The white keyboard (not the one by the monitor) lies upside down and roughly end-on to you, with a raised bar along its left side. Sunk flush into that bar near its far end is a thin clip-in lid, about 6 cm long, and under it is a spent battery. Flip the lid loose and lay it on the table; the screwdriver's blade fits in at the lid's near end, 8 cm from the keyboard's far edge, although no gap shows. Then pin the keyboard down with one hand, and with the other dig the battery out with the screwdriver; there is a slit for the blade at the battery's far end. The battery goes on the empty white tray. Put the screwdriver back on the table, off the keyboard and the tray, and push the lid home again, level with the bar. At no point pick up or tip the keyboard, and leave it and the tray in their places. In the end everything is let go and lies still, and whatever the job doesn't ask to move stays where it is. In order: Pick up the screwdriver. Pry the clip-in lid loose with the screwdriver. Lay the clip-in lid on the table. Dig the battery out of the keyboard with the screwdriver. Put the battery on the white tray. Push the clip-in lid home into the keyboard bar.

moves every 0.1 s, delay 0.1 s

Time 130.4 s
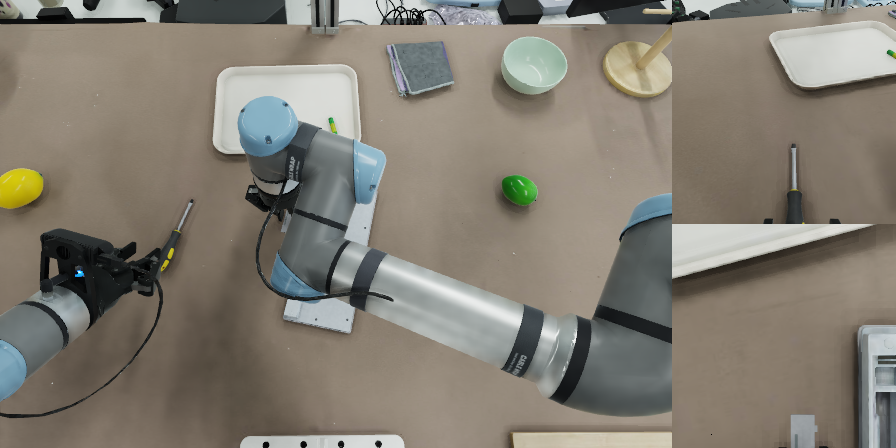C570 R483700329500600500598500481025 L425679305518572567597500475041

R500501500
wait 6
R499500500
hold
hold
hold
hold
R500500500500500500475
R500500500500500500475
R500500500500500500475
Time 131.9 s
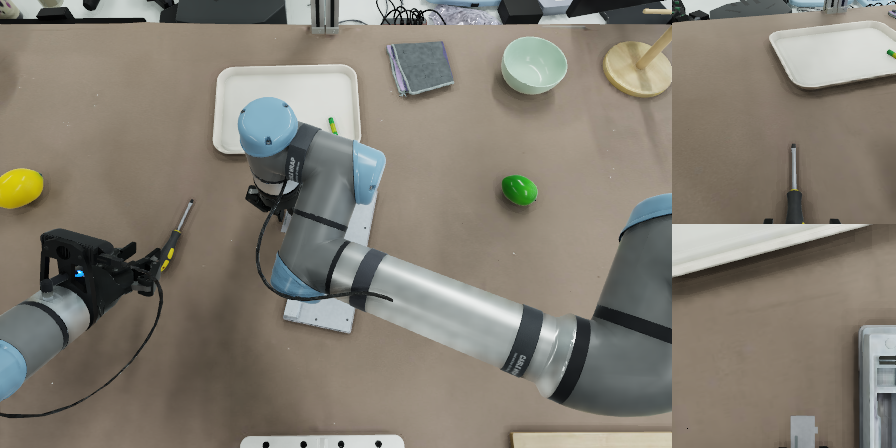C570 R483700329500600500598500481025 L425679305518572567597500475041

hold
R501497500500500500485
R501498500500500500485
R501498500500500500485
R502499500
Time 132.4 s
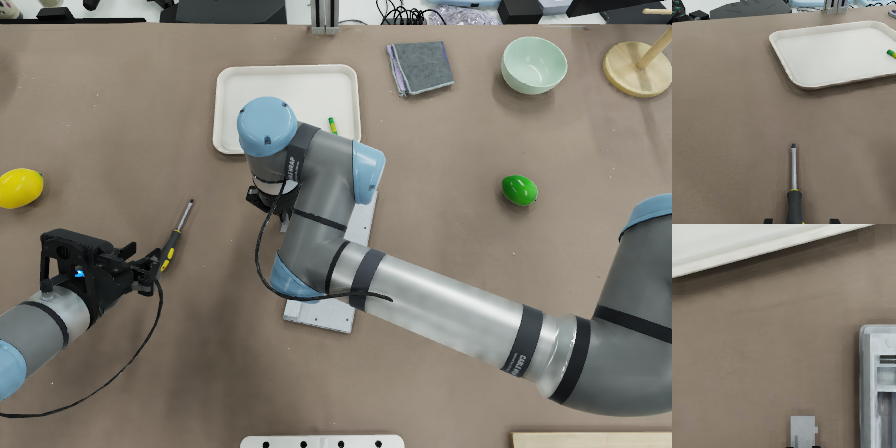C570 R482700329500600500598500481015 L425679305518572567597500475041

R502499500
R502500500
R502500500
hold
hold
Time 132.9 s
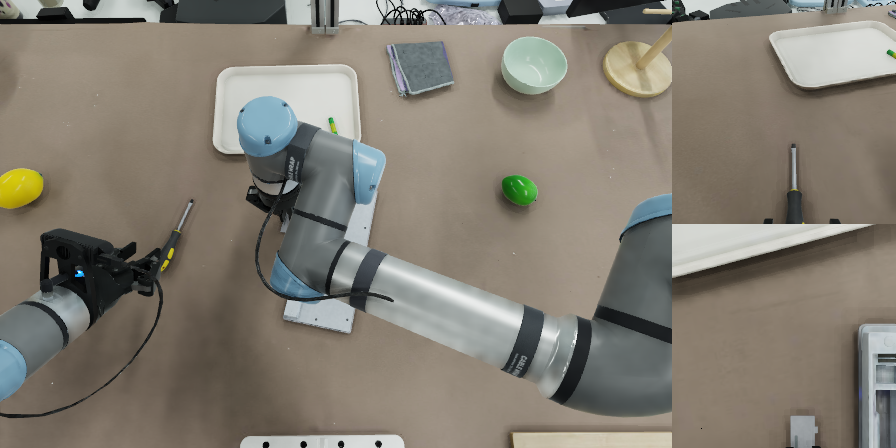C570 R483700328500600500598500481015 L425679305518572567597500475041

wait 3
R500490501
R500480501
R503476502
R505476503
R510482505
R513488507
R516493509
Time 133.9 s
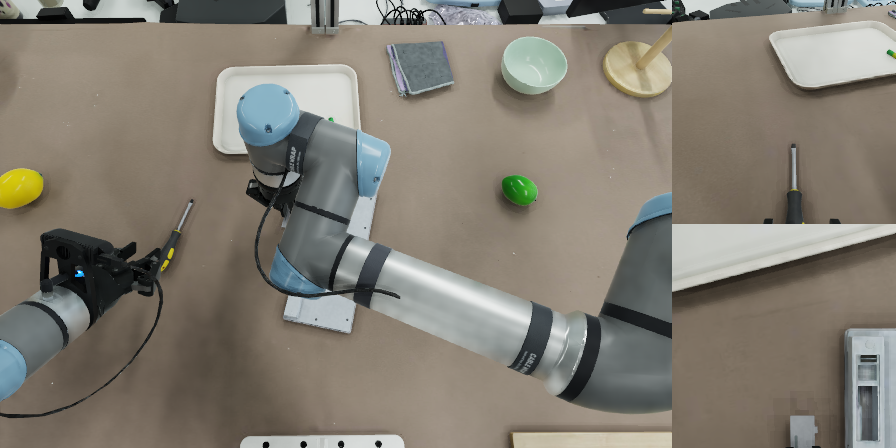C570 R484694329500600500598500481015 L425679305518572567597500475041

R516497510
R514499508
R513500508
R512500507
R512500507
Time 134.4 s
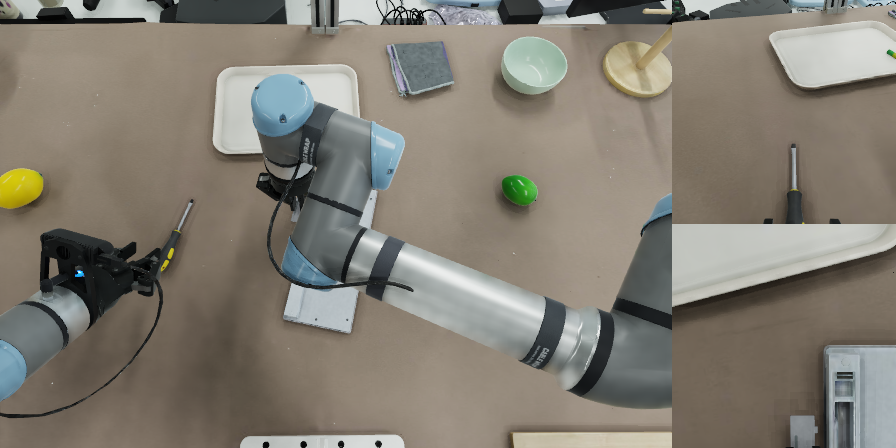C570 R488693331500600500598500481015 L425679305518572567597500475041

R509500505
R509500505
R508500505
R508500505
R508500505
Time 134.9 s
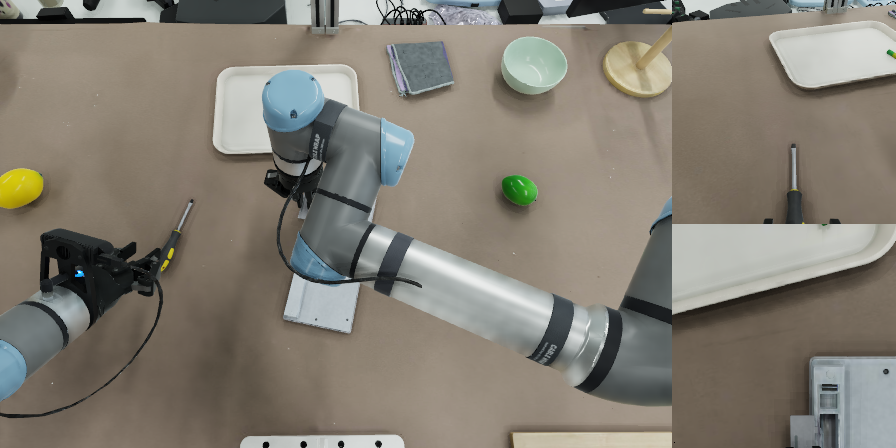C570 R491693333501600500598499481015 L425679305518572567597500475041

R506500504
R506500504
R505500504
R505500504
R505499504
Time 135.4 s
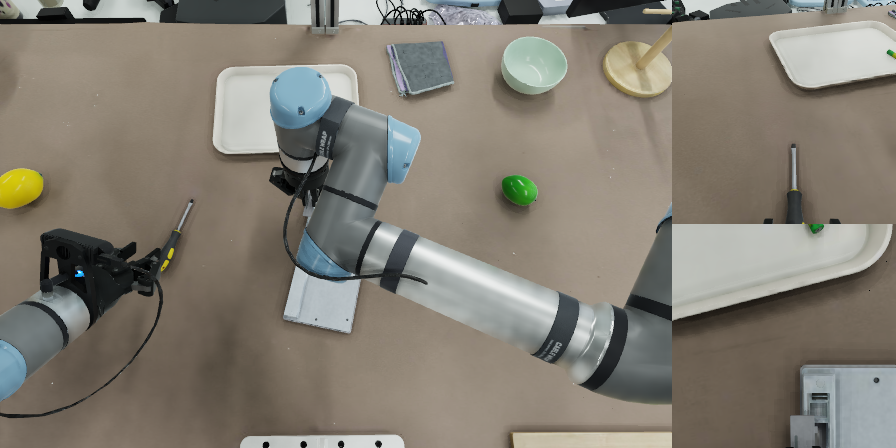C570 R493693334501600500598499481015 L425679305518572567597500475041

R505499503
R504499503
R504500503
R504500503
R503500502
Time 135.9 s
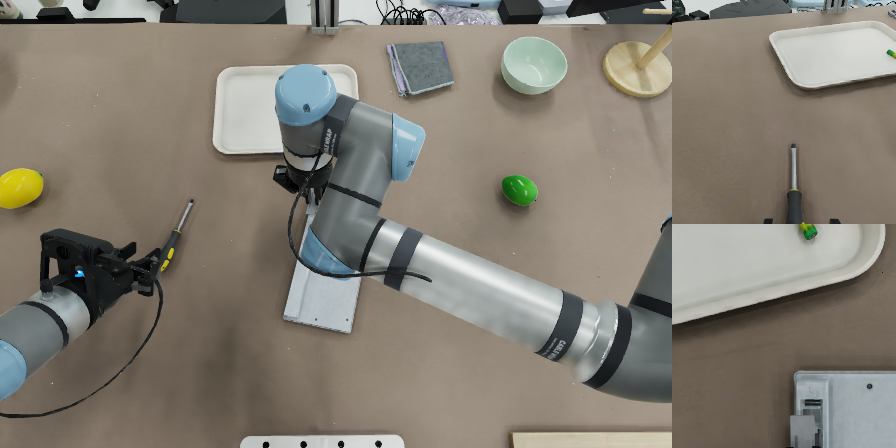C570 R495693335501600500598500481015 L425679305518572567597500475041

R503500502
R503500502
R503500502
R503501502
R503501502
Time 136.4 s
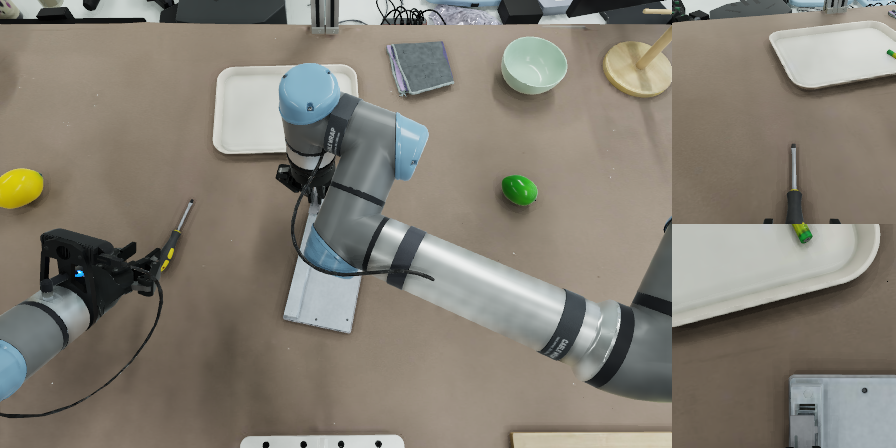C570 R496693336501600500598499481015 L425679305518572567597500475041

R503501502
R503501503
R502501502
R501500502
hold
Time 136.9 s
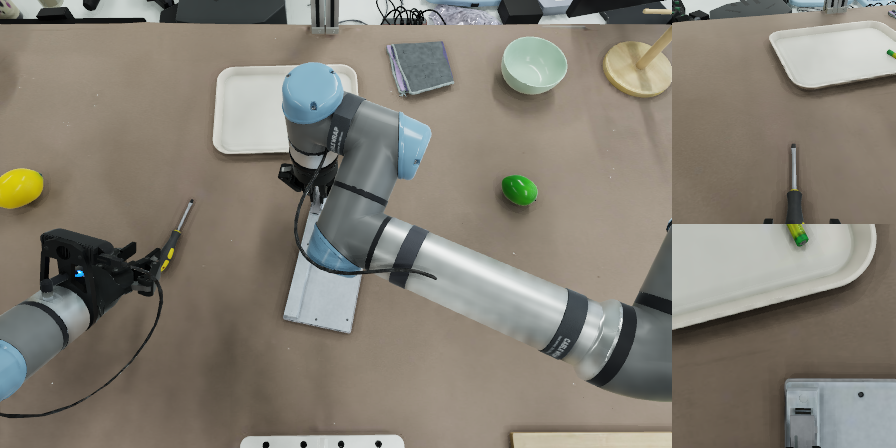C570 R497693336500600500598500481015 L425679305518572567597500475041

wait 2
R501502500
R501503500
R500502500
R500503500
R500502500
R500502499
R499502499
R499503499
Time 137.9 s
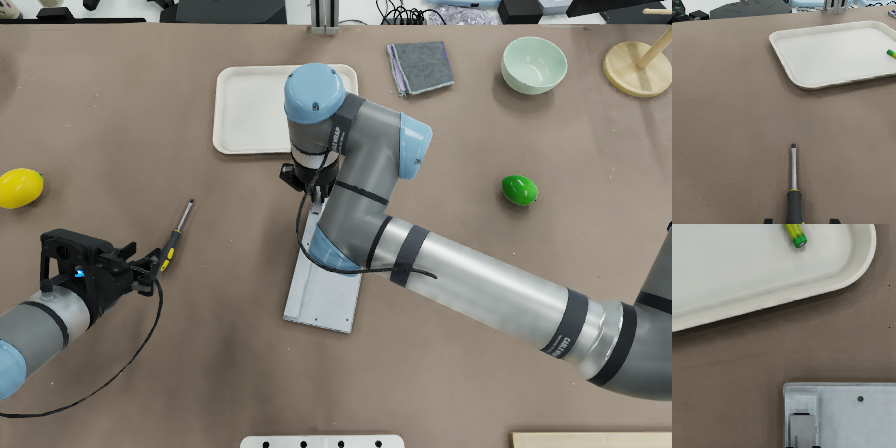C570 R497694337500600500598500481015 L425679305518572567597500475041

R499503499
R499503499
R499502499
R499502499
R500502499
R500502498
R500501498
R500501498
R501501498
R500500498
R499499497
R499500497
R499501497
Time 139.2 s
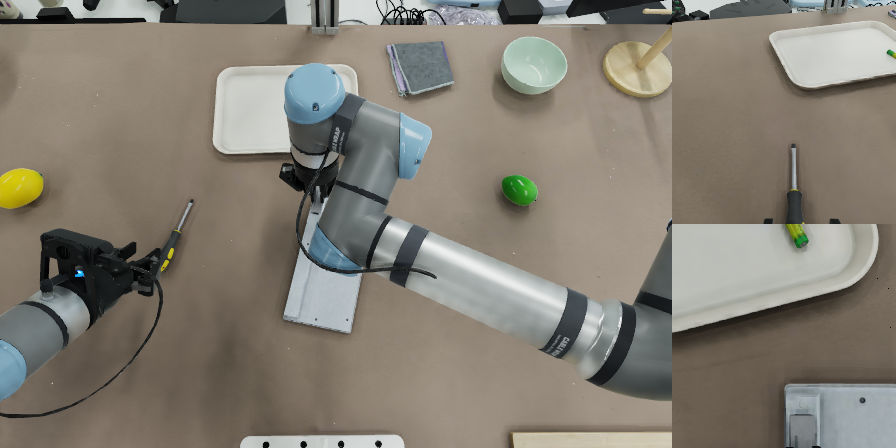C570 R497694337500600500598500481015 L425679305518572567597500475041

R499501497
R499502497
R499502497
R498502497
R498502497
R499502498
R499501498
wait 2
R500501499
R500502499
R500502499
hold
R500501500499501500514
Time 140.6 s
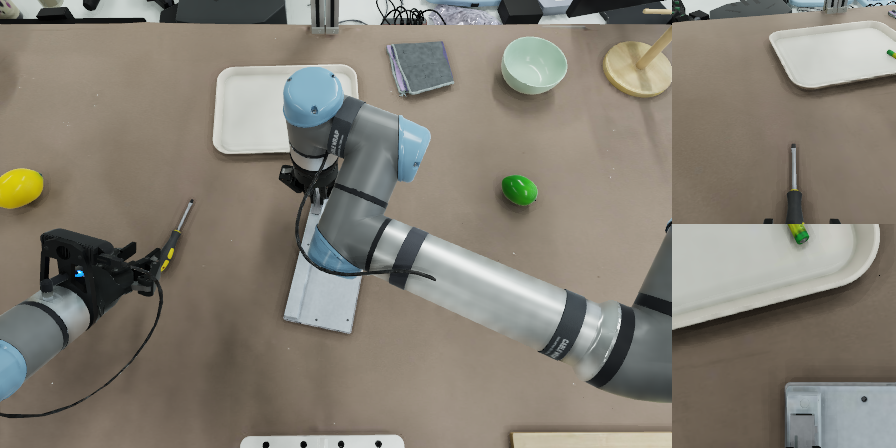C570 R497695336500600501598500481015 L425679305518572567597500475041

R499499501499501501509
R499498501499501501509
R499497501500500501509
R500493501500500500507
R500500500
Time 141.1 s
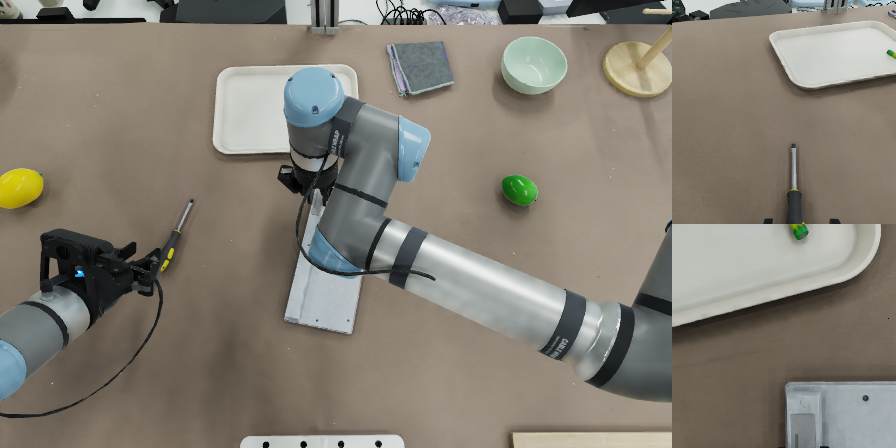C570 R497696336500600500598500481026 L425679305518572567597500475041

hold
hold
hold
R500496500
R501490501
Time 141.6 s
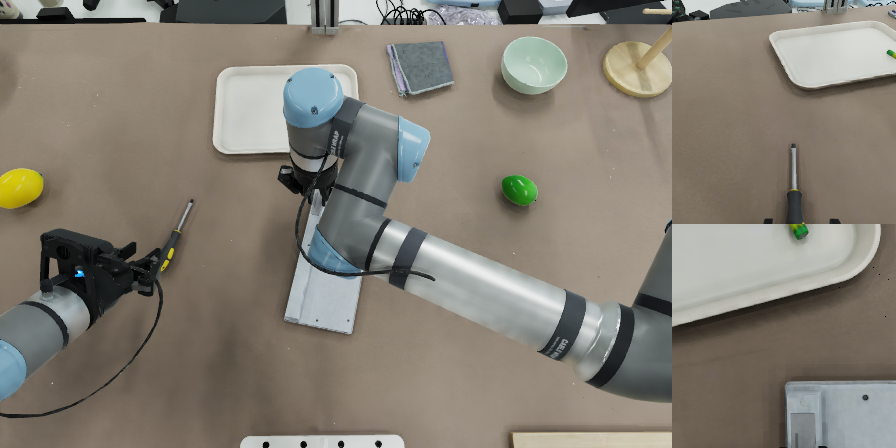C570 R497696336500600500598500481024 L425679305518572567597500475041

R501490501500500500476
R501490501500500500476
R501493502500500500476
R501495502
R501497502500500500486
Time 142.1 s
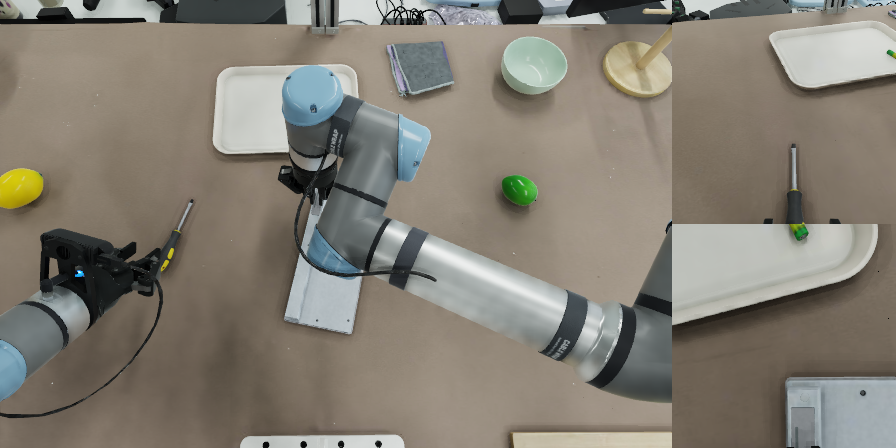C570 R497694335500600500598500481007 L425679305518572567597500475041

R501499502
R501500502
R501502502
R501503501
R501504501
R500503501
R500503501
R500504501
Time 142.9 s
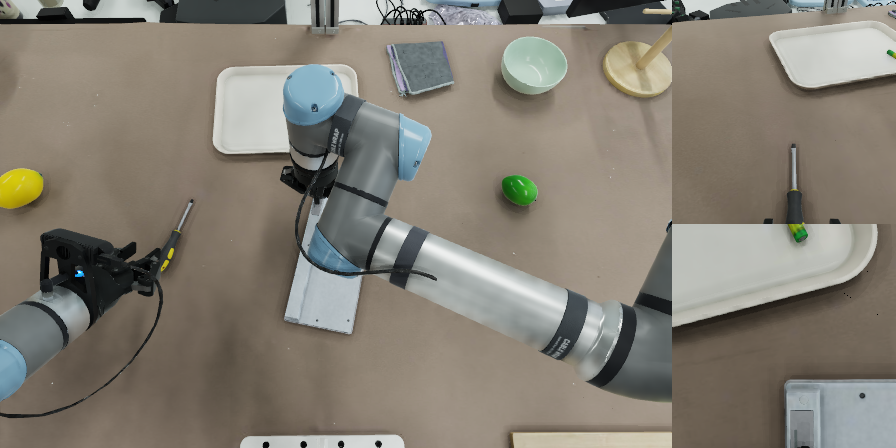C570 R497694336500600500598500481000 L425679305518572567597500475041

R500503500
R499503500
R499502500
R499502500
R499502500
R499502500
R499501499
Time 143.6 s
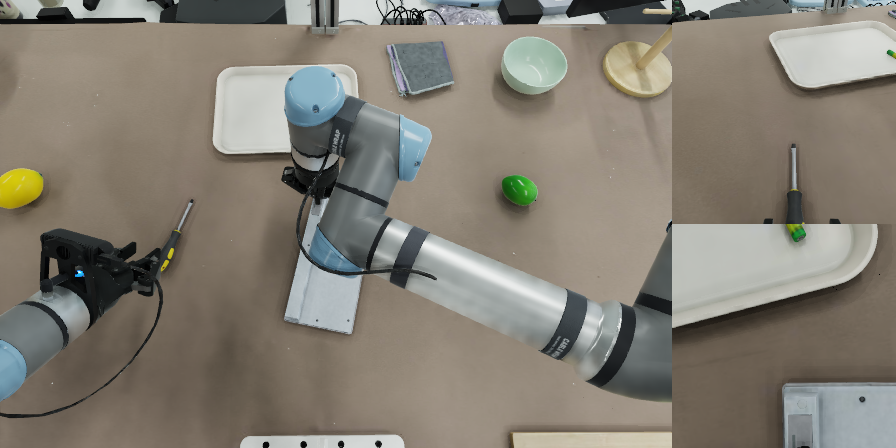C570 R497695336500600500598500481000 L425679305518572567597500475041

hold
hold
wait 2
R501486496500500500540
R504472494500500500540
R510458486500500500540
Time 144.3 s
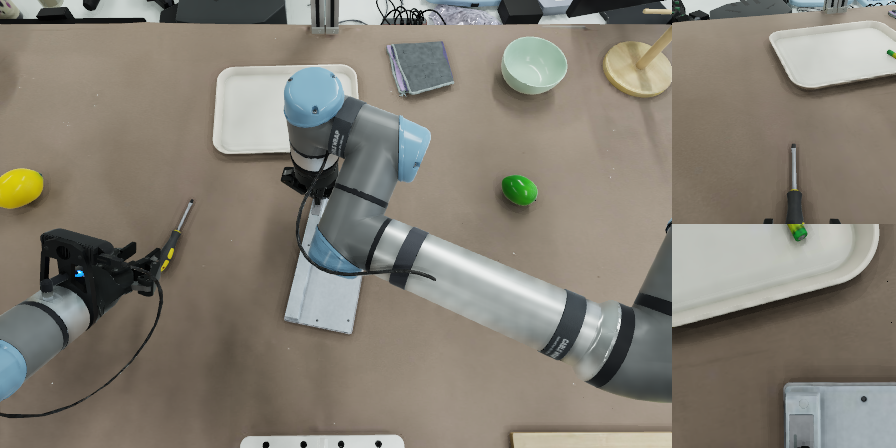C570 R497695336500600500598500481000 L425679305518572567597500475041

R518450481500500500540
R525442475500501500540
R529437470500501500526
R524450475500501500512
R518465483500500500510
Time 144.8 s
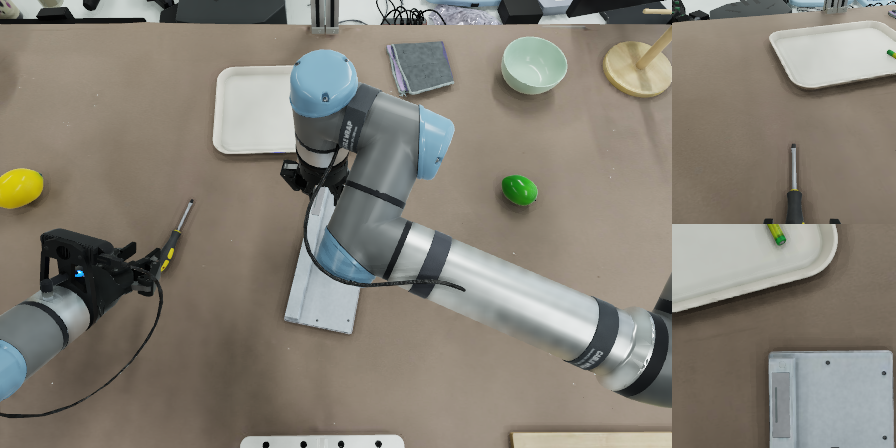C570 R501680329500600500598500481043 L425679305518572567597500475041

R512479490
R508489496
R505495499
R504497500
R503499501
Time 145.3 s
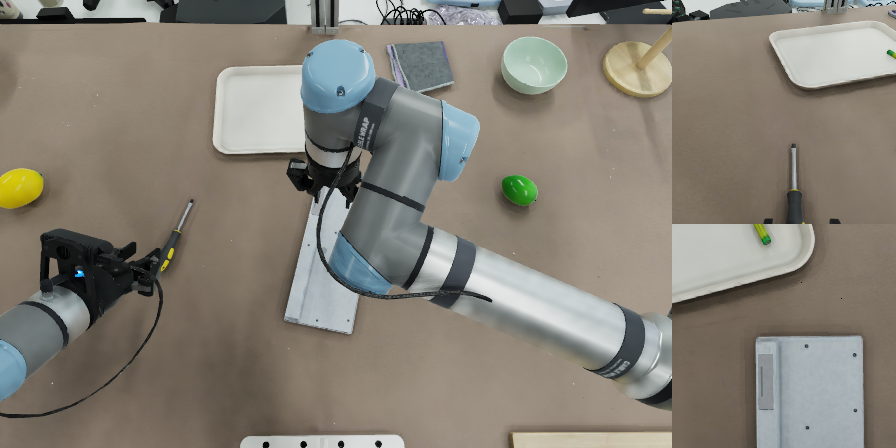C570 R504673326500600500598500481050 L425679305518572567597500475041

R502500501
hold
hold
hold
hold
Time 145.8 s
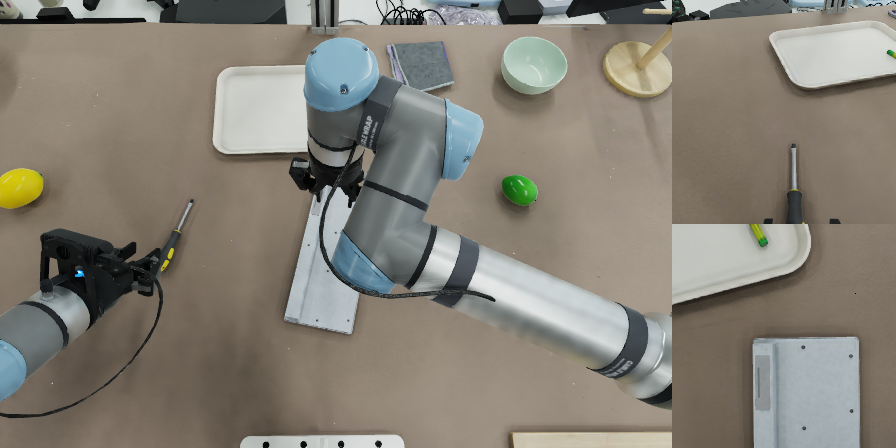C570 R505673326500600500598500481050 L425679305518572567597500475041

hold
hold
hold
hold
hold
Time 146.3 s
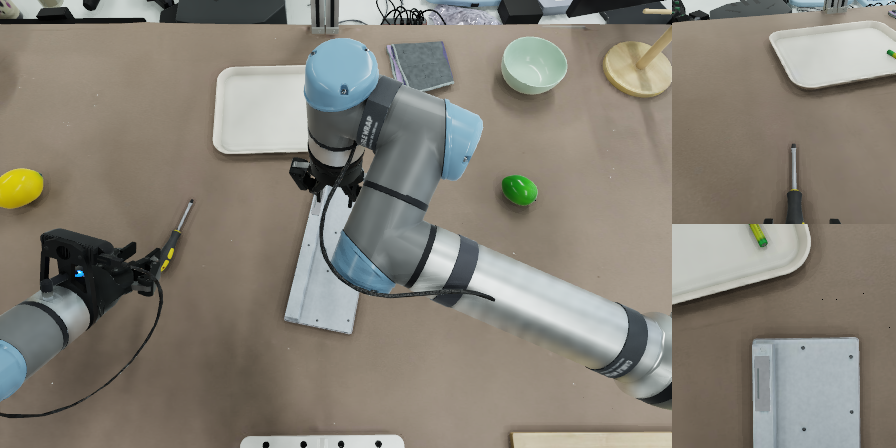C570 R505673326500600500598500481050 L425679305518572567597500475041

hold
hold
hold
hold
hold
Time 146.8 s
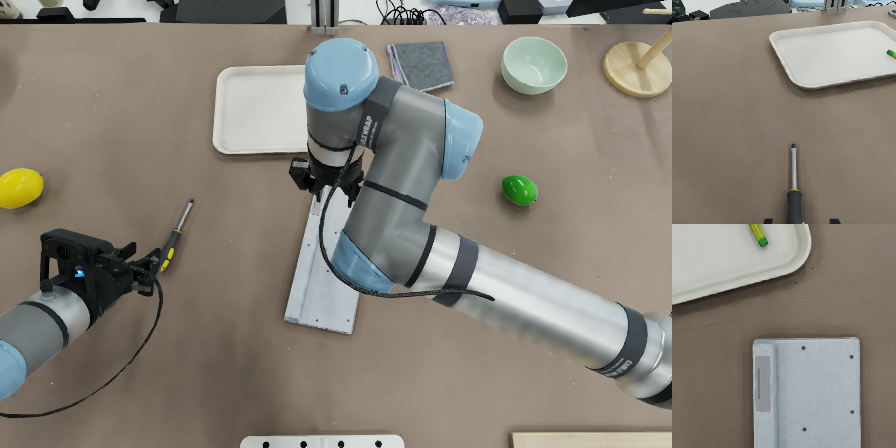C570 R505673326500600500598500481050 L425679305518572567597500475041

done
